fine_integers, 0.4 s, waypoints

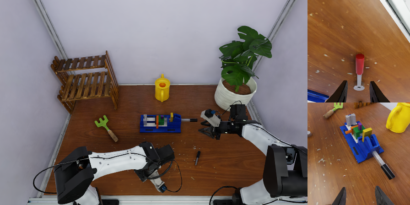R 336 -188 127, 34 76 -56, 91 -41 -1, 44. L 143 88 60, 13 11 -99, -66 75 -1, 35. Camera -108 43 882, 63 1 -78, 0 -100 -1
33640,-18766,12687,-20154,-12882,-10647,4400,14327,8833,6050,-10498,27894,802,3531

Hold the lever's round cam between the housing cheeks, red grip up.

33654,-18757,12692,-20145,-12889,-10672,4402,14164,8799,1987,-10649,28104,771,3548
